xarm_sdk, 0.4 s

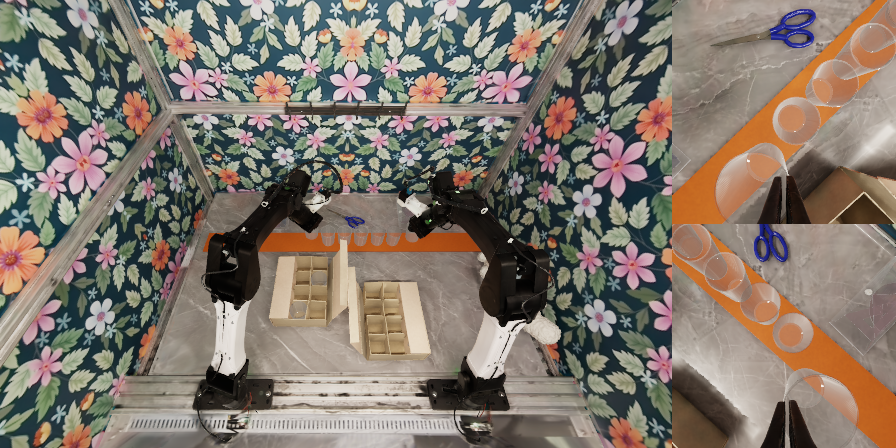R 446 -205 158, 35 31 -89, 67 -74 0, 4. L 476 112 134, 30 -33 -89, -70 -72 3, 4. Camera -125 41 883, 63 0 -78, 0 -100 0
right.set_servo_cartesian([445.5, -204.9, 158.0, 179.7, -27.5, 42.2])
right.set_gripper_position(34)
left.set_servo_cartesian([476.2, 112.0, 133.6, 177.9, -26.4, -43.4])
left.set_gripper_position(36)

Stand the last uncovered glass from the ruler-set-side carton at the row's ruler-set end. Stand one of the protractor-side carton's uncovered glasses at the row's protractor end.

right.set_servo_cartesian([483.9, -216.7, 144.9, 180.7, -28.9, 42.2])
right.set_gripper_position(0)
left.set_servo_cartesian([482.8, 110.0, 147.6, 179.2, -28.6, -44.6])
left.set_gripper_position(0)
